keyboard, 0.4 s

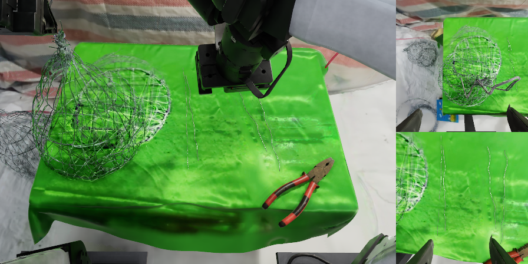R 59 377 302, -3 94 33, 99 -1 13, 59. L -222 243 280, 2 88 48, 100 -2 -1, 92. Camera 545, 3 87 48, 100 -3 0

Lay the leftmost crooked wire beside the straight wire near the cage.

R> a1 f1 s1
